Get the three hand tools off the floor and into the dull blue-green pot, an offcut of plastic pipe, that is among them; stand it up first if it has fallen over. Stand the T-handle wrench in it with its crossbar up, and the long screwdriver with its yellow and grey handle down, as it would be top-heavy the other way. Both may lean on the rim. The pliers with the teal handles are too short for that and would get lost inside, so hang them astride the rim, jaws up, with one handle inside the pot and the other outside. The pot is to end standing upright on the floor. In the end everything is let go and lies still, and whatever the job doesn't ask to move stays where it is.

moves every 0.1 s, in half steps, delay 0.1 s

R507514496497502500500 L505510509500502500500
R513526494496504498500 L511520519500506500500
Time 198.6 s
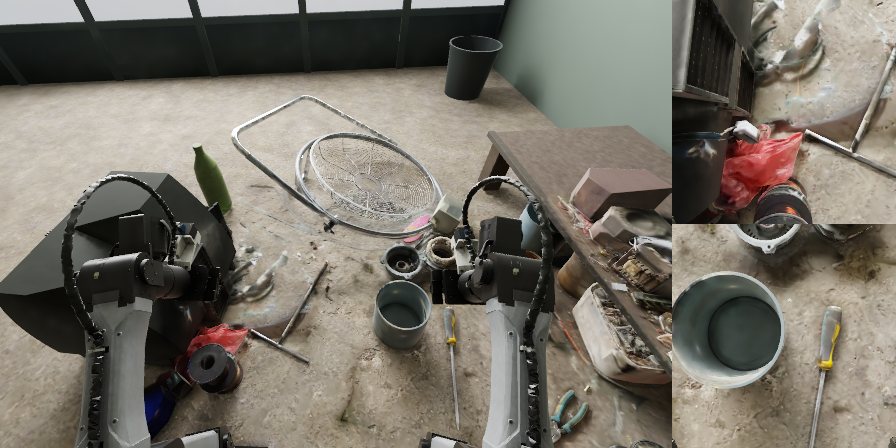C547 R557645336500589546600500500093 L422641339500587550600501497093

R528562481490506498489 L527546540503512500493
R539584471487510498489 L541564560507518499493
R548610455486512496484 L562590574511524498488
R550622448486512496489 L574598582517526498492
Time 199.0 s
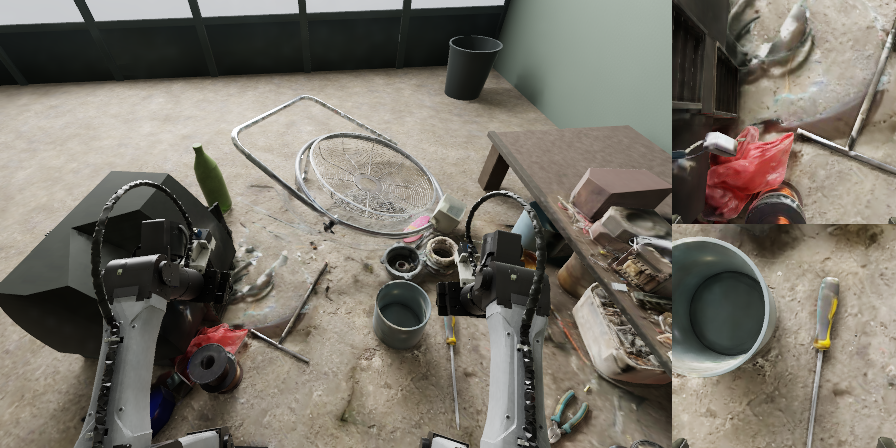C547 R562657332501593537600501494081 L426651343504589545600500490085

R545632439486510496483 L587604575521528497488
R541632435488508495489 L593602570526528496492
R530618440490506495487 L596602555529528493488
R522604443493504495492 L598602542530526492492
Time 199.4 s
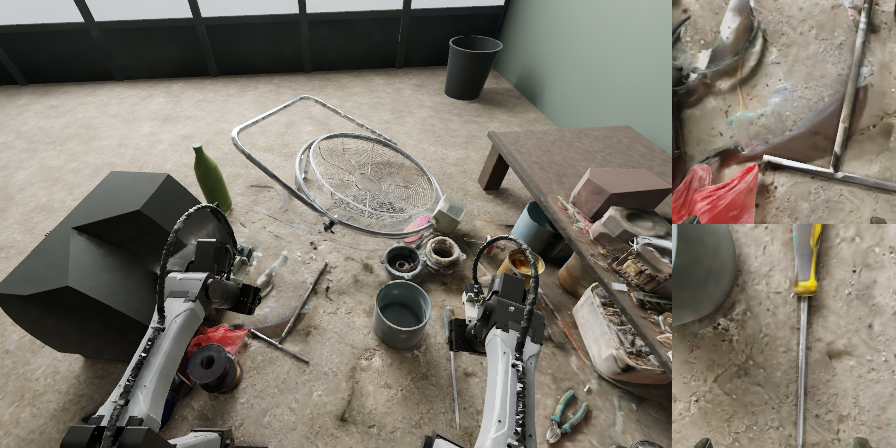C547 R568680319502597524599502485061 L440674348512589543596500473070

R515572463498502494492 L589586526529524491490
R510548475 L582568518528520489494
R509522492503498495500 L560536520528514489495
R506506500503496495500 L547516520525510489500
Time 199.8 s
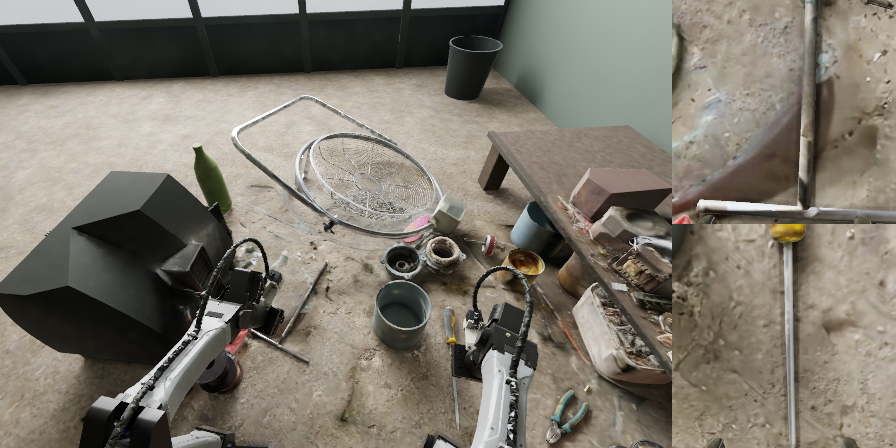C547 R569693311503598520598501481052 L453694347520587544591500459059

R504500502 L528496523521504490500
L520484523516502491500
L513480518512500492500
L511484512508500493500
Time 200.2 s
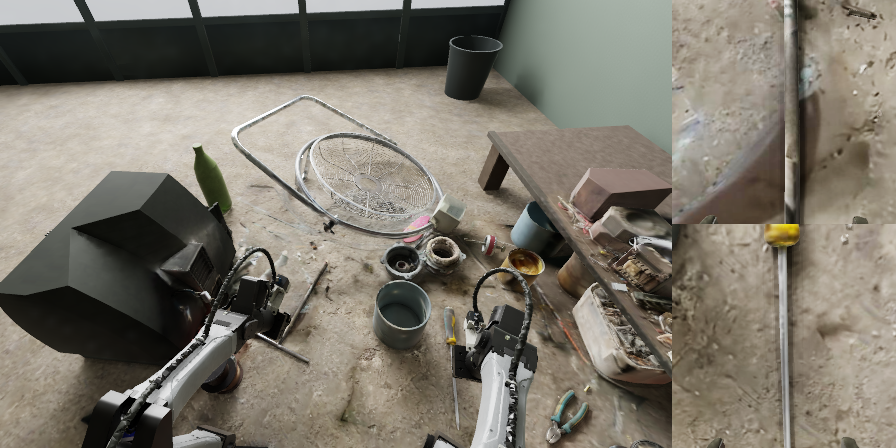C547 R570694311505598521598499482052 L456697348523584549590501456057

L511488509506500495500
L509488508506500495500
L509488508506500495500
L509488508506500495500
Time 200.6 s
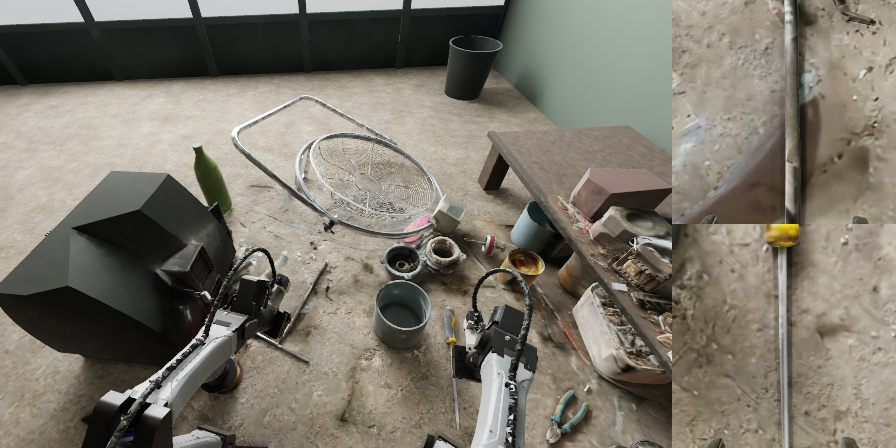C547 R570693311505598521598499483052 L456696348523584550590502456057

L508488506506500495500
L508490506506500495500
L510490505506500495500
L510490505503500495500
L508490503503500495500
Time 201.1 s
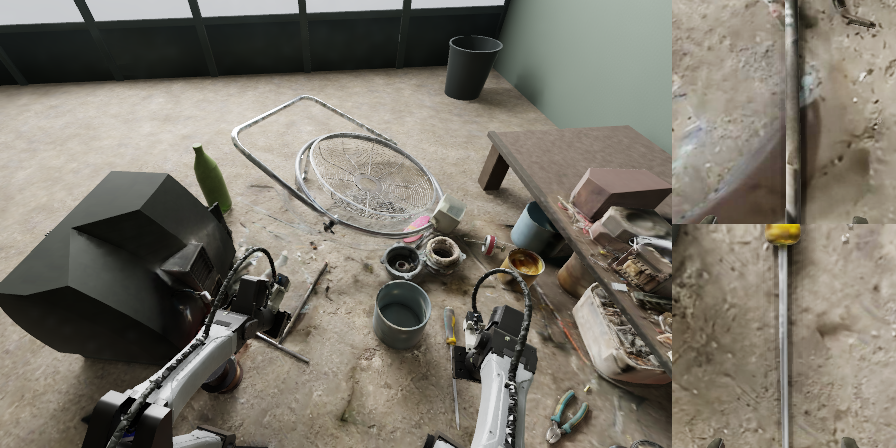C547 R570694311505598521599499483052 L456696349523583550590502456057

L507488505503500495500
L508490503503500495500
L508490503503500495500
L508490503503500495500
L508488503503500495500
L508490503503500495500
L507490505505500496500
L508490503505502496500
L507490505505502496500
L507490505505502496500
L508490503505502496500
L507490505505502496500
R500512503 L507490505505500496500
R501524504 L507490505505502496500
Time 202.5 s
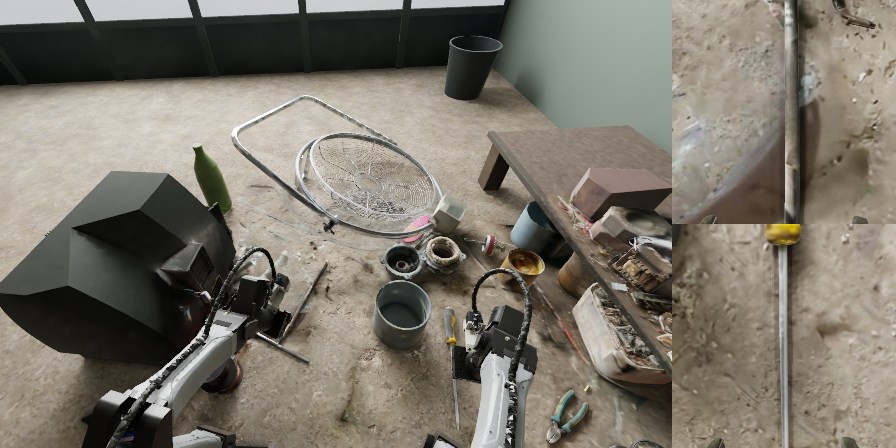C547 R570694311505598521599499483052 L456696349523583550590501457057

R504554510 L507490505505502496500
R507576518 L507490505505502496500
R508594525 L507490505505502496500
R511598530 L507490505505502496500
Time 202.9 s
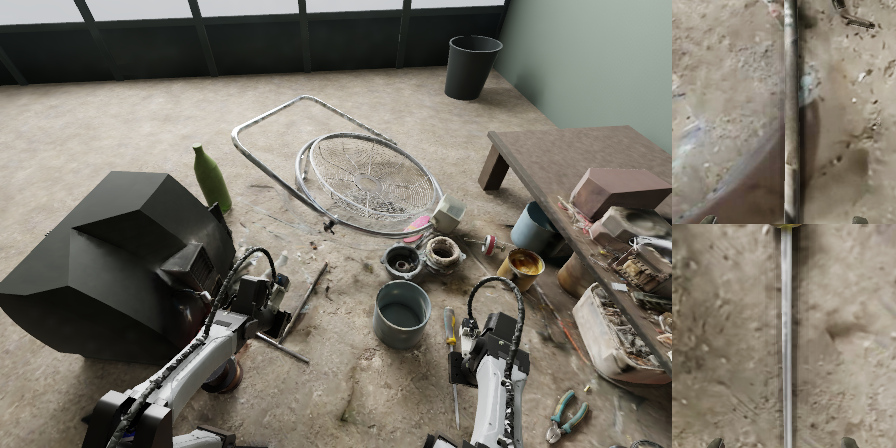C547 R569703310503598518599500483052 L457696349523583550590501457057

R512584535509500495500 L507490505
R513570536510500494500 L505492503
R516550537512500495500 L504496502
R513538534512500495500
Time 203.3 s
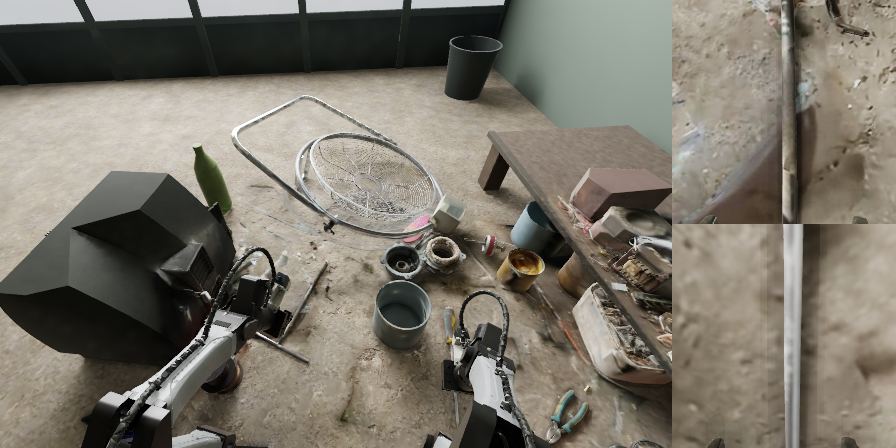C547 R569718311502599517599501483052 L457695349525582551590501456057

R510524526509500495500
R506518519507500496500
R502516514
R502516514
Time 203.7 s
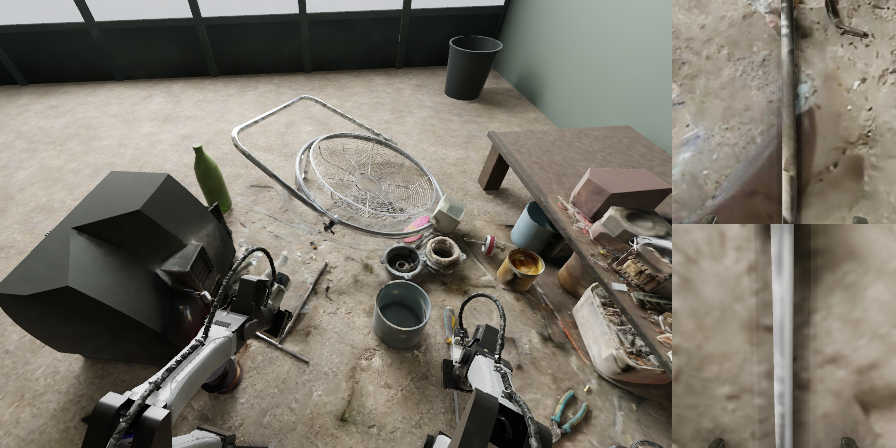C547 R571720313504598519599500483051 L457695349525582552590501456057

R502516514
R502516514
R502516514
R502516514
R502516514
R502516514
R502500514504500499460
R502482514504500499460
R502484509502500499465
R502484509502500499487
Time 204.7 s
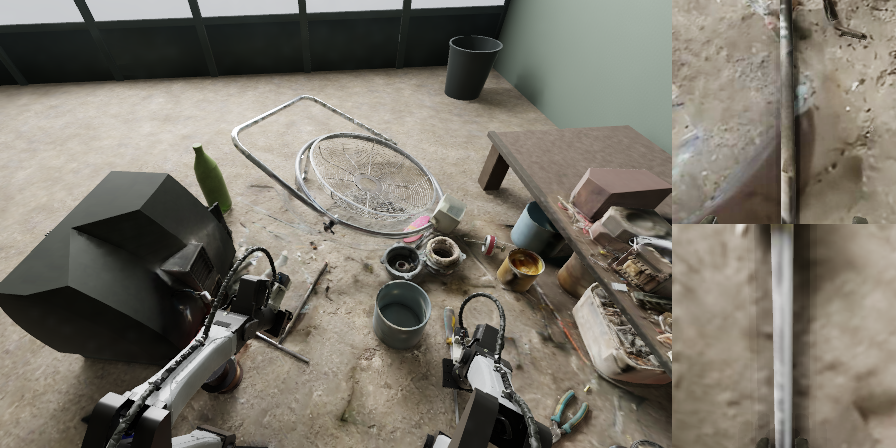C547 R571720313504598520599500483009 L458695349525582552590501456057

R505474514504500499495
R507460520506500498495
R510432526507496496495
R515408535510494494495
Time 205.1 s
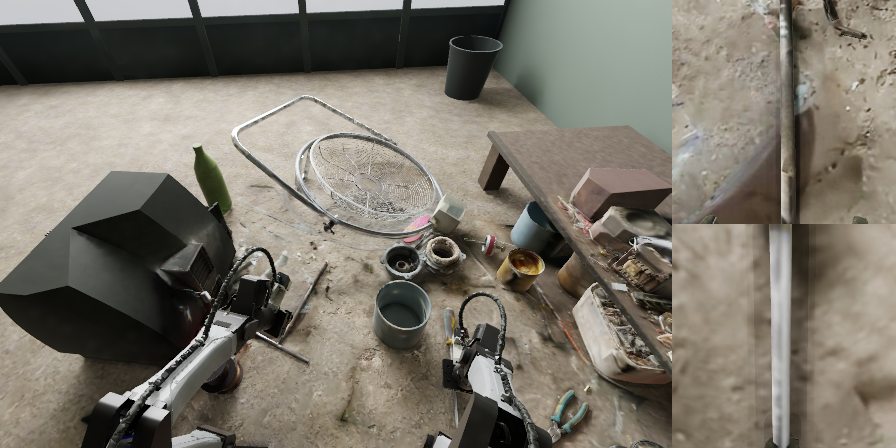C547 R570718312503598519599500483005 L458695349525582552590501456057

R522390547514484488495
R524386548511474485495
R530398562510458478495
R535408573509446474495
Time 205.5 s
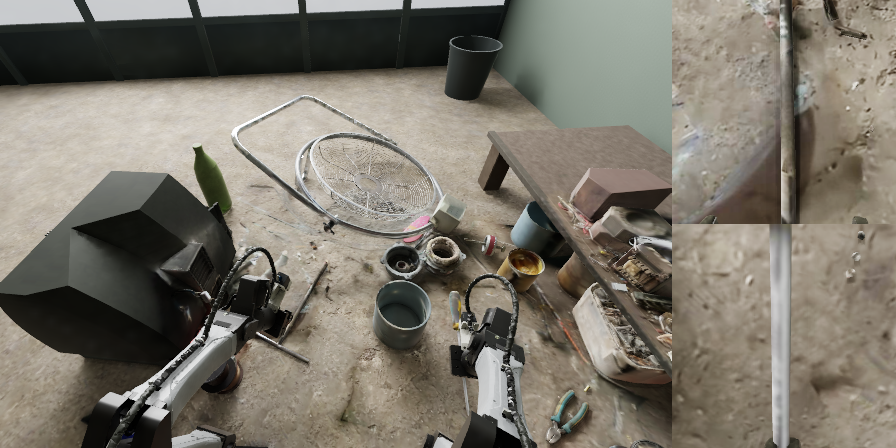C547 R574704318508597524599495489005 L458695349525582552590501456057

R541418586509438468495
R546422595508434464495
R547422600510432460495
R545418604511430458495
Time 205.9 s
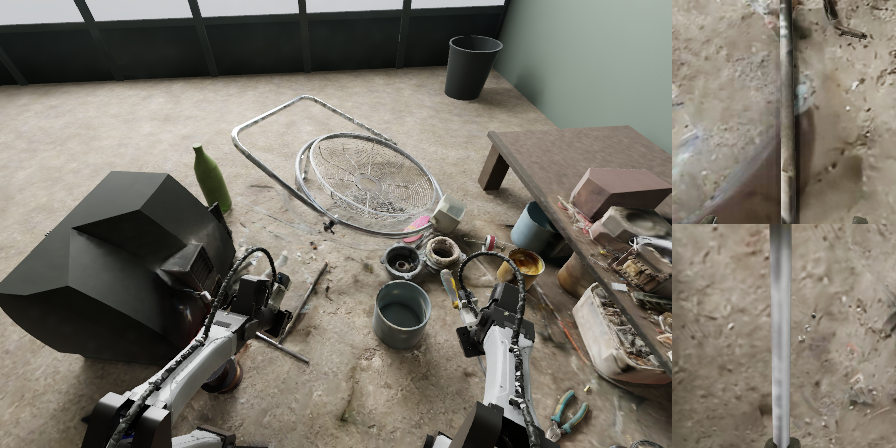C547 R580693329514595529597481516005 L458695349525582552590500456057

R540414595510430457495
R535412589510432454495
R521410569509432452495
R512408556508434451495
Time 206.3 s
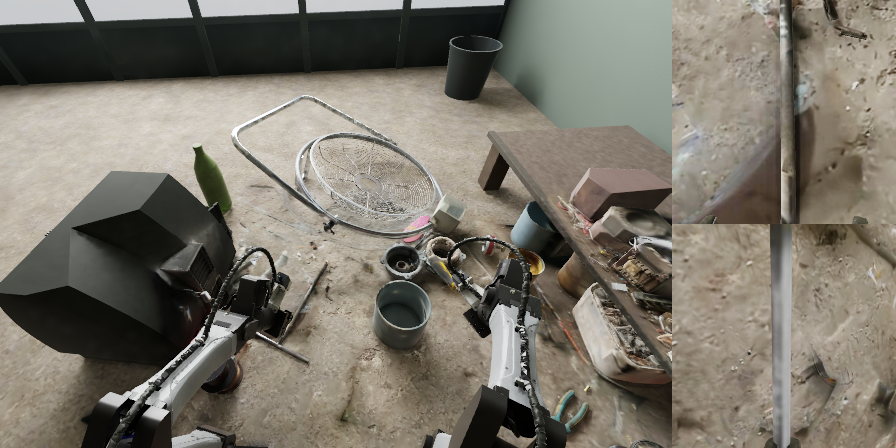C547 R587682340522591536581462545005 L458695349525582552590500456057

R504404541506434449495
R501396531508436448495
R497386521509438447495
R495380515508438445495
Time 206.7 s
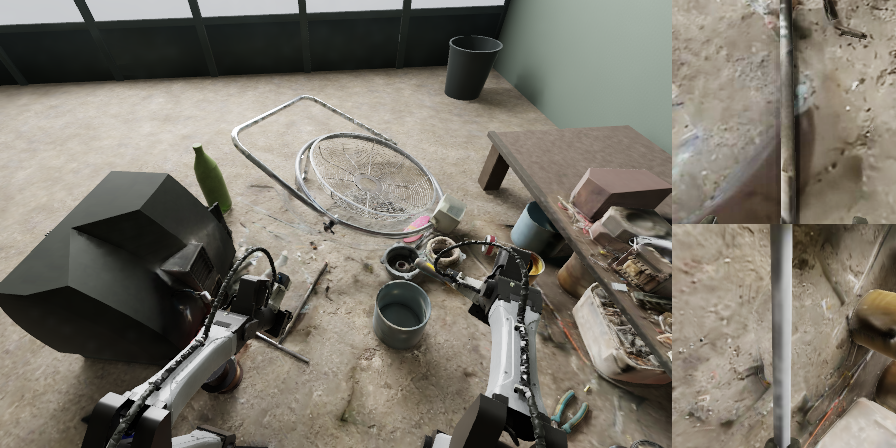C547 R587673343529586543553449567005 L458695349525582552590500456057

R493388514508444448495
R492398512506450452495
R494420511505462464495
R494434511506470471495
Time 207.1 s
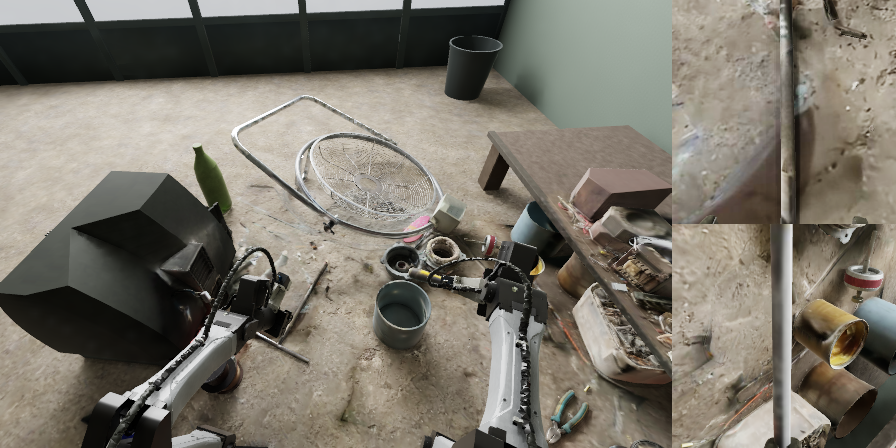C547 R587660343535579551521441578005 L458695349525582552590500456057

R496448514507482481495
R496454514509488486495
R498458515512494492495
R498458515513496494495
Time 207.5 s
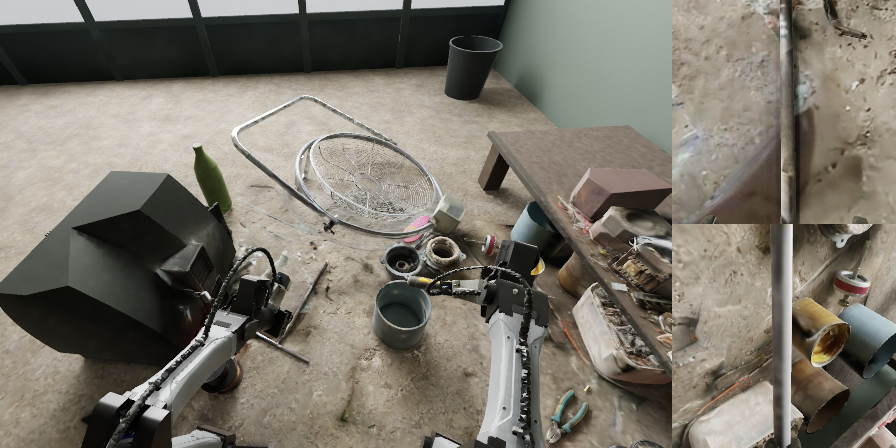C547 R587658343537577552509442581005 L458695349525582552590500456057

R498458515514496495495
R498460515514498495495
R496460517514498495495
R497460518514498498495
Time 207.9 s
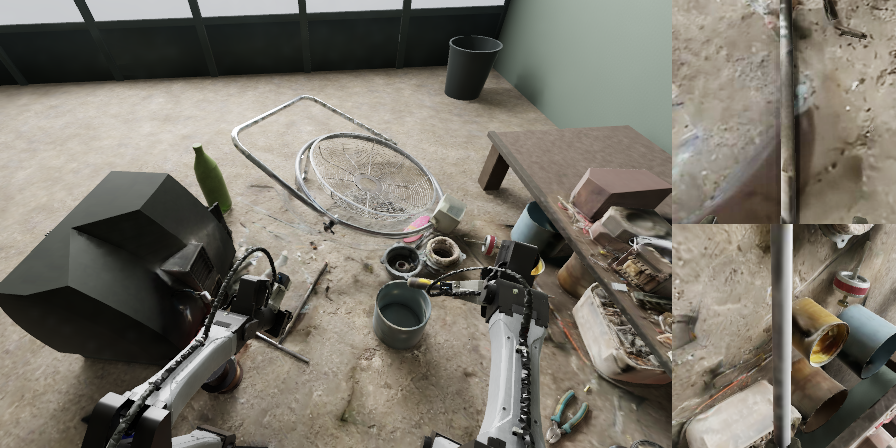C547 R587658342537577552508442581005 L458695349525582552590500456057

R497460518514498498495
R497460518514498498495
R497462518514498498495
R497462518514498498495
R497462518514498498495
R497462518514498498495
R497462518514498498495
R496466517514498498495
R495476512510498499495
R495486510507498499495
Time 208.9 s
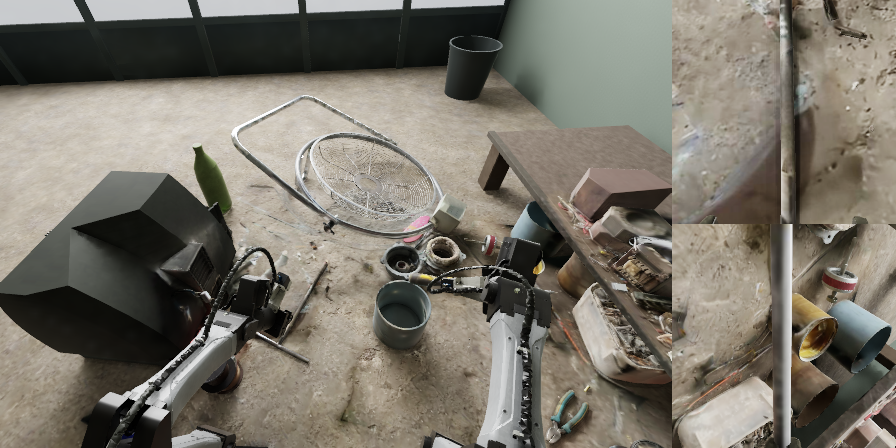C547 R587655343538575554507439579005 L458695349525582552590500456057

R497488508506500500495
R498490507506500500495
R498490507
R498492507
R498492507
R498492507
R498492507
R500492506
R500492506
R501492504
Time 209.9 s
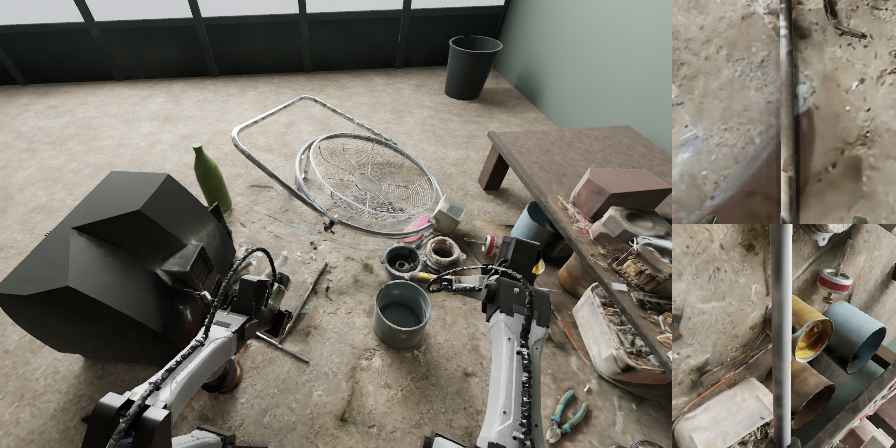C547 R586654344538574555506438579005 L458695349525582552590500456057

R501494504
R500494503
R500496503
R500496503
R494502505500500497495
R490508506499498493495
R479524510493500482495
R474542510486502475495
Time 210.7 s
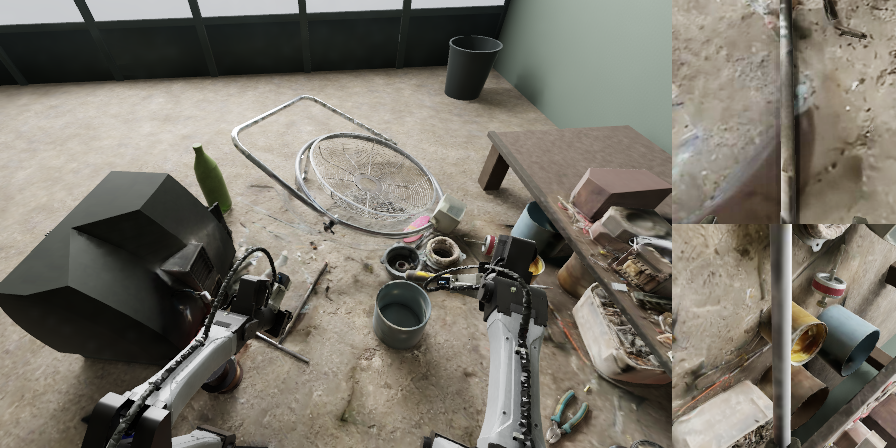C547 R584653346537573557504437578005 L458695349525582552590500456057

R465560509477506464495
R464566507473510454495
R468560506475512450495
R474558507475516447495
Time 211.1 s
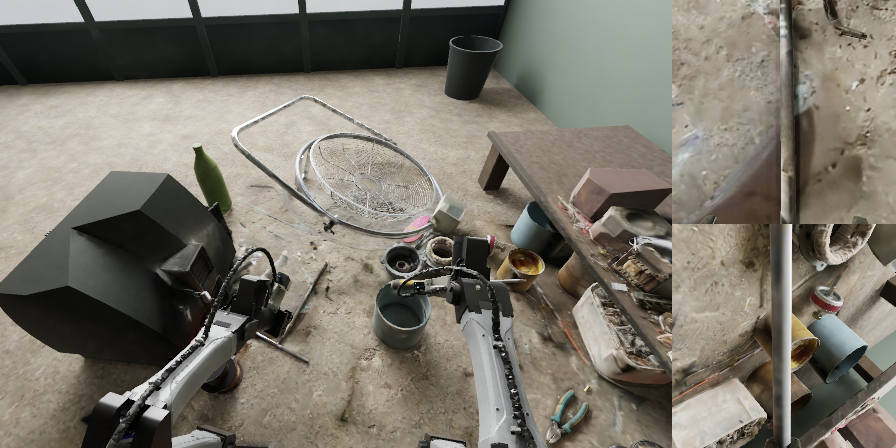C547 R573659349545571554490444582005 L458695349525582552590500456057

R486554502478518450495
R489552502480516453495
R492554499486514462495
R493554498488512468495
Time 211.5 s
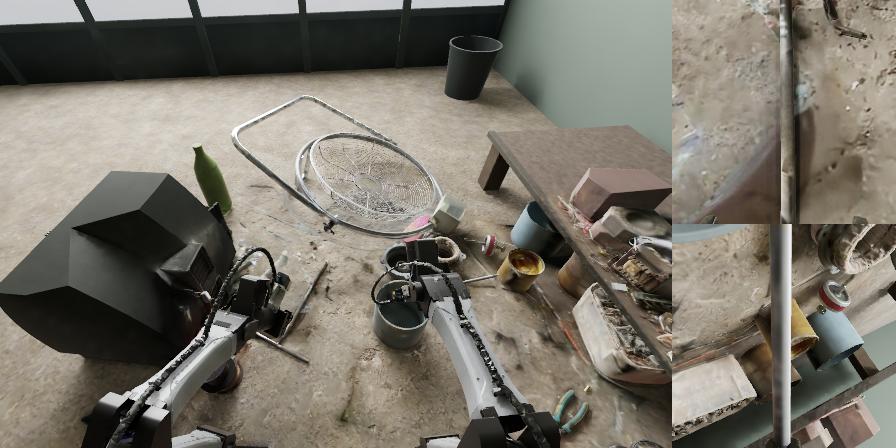C547 R566666352560565546481456588005 L458695349525582552590500456057

R497546497492512473495
R500542497493510477495
R506534495494510481495
R509528495495508486495
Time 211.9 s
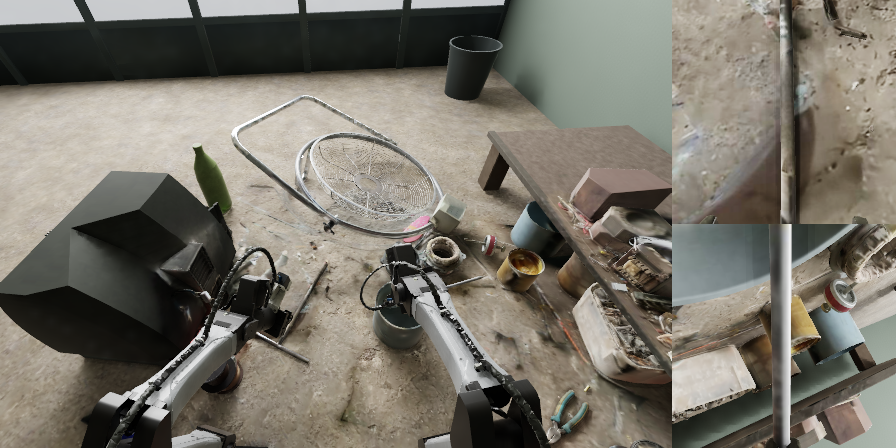C547 R563671353567561543479460589005 L458695349525582552590500456057

R510522494497508487495
R512520492495506488495
R512520492495506488495
R512520492496506490495
